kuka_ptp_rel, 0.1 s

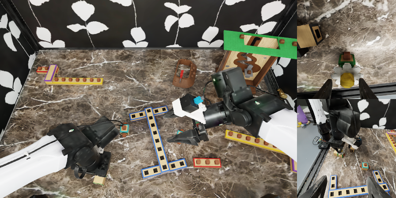R joints 24 76 57 -35 -62 -50, 209 -47 234, -12 92 -37, 99 12 -3, 65. L joints -42 75 44 -59 -1 -33, 142 173 67, 1 0 -100, -17 -99 0, 44. Camera 1 5 712, 53 1 -85, 0 -100 -1

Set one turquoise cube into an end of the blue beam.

R: GRIP(65.3)
L: PTP_REL {A1 -0.69, A2 -0.60, A3 2.43, A4 -1.46, A5 -1.10, A6 -0.87}
L: GRIP(45.4)
